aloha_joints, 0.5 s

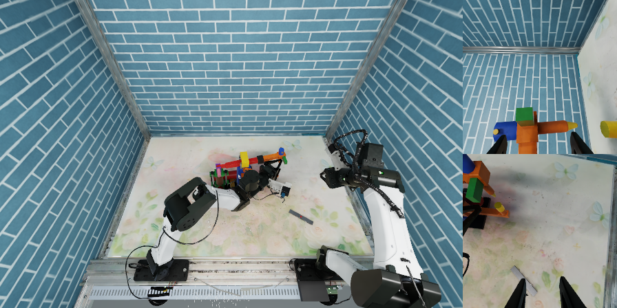R joints -15 62 68 -61 -18 -22, 275 -322 259, 60 14 -79, 23 -97 0, 30. L joints -54 122 67 57 -4 88, 359 -166 202, 65 -76 4, 0 -6 -100, 58. Camera -123 35 861, 64 0 -77, 0 -100 -1
[-0.938, 2.121, 1.177, 0.991, -0.077, 1.540, 0.61, -0.259, 1.080, 1.194, -1.067, -0.308, -0.392, 0.32]

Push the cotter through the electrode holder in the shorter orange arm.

[-0.948, 2.027, 1.072, 1.044, -0.085, 1.539, 0.62, -0.259, 1.080, 1.194, -1.067, -0.308, -0.392, 0.32]
